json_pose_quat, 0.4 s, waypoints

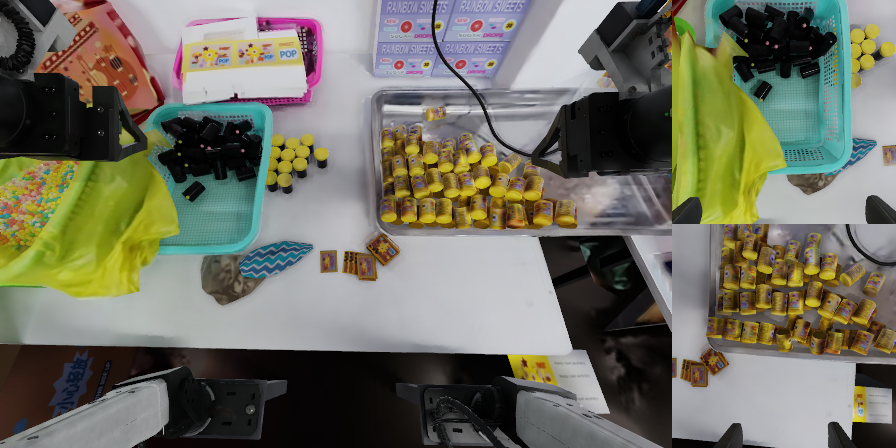R 280 -248 285, 44 6 -90, 7 -100 -3, 50. L 281 278 305, 47 0 -88, 0 -100 0, 94. Camera 57 0 554, 44 2 -90, 2 -100 -2
{"right": {"position": [0.280, -0.248, 0.285], "rotation": [0.024, -0.974, -0.032, -0.225], "gripper": 0.050}, "left": {"position": [0.281, 0.278, 0.305], "rotation": [0.002, 0.971, -0.001, 0.241], "gripper": 0.094}}

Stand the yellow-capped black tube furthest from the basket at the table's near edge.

{"right": {"position": [0.365, -0.121, 0.202], "rotation": [0.085, -0.927, -0.261, -0.256], "gripper": 0.046}}
